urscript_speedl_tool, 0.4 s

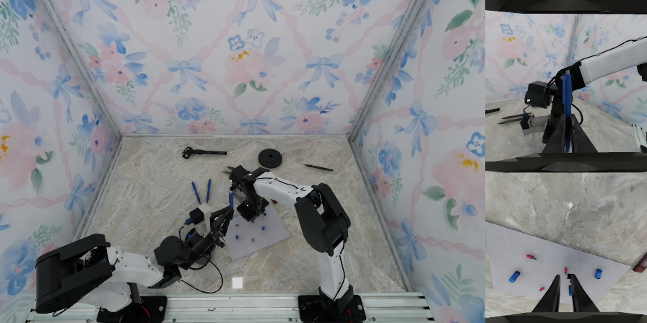R 46 851 423, -1 100 1, 74 0 67, 17. L -30 650 340, 68 -23 70, 67 -19 -72, 9. Camera 888, 1 78 63, 100 -1 0

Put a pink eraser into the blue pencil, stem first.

speedl(in_tool([0.001, -0.001, -0.001, 0.00, -0.01, 0.00]), a=5) # right
rq_move(204) # right
speedl(in_tool([0.000, 0.000, 0.000, 0.00, 0.00, 0.00]), a=5) # left
rq_move(255) # left
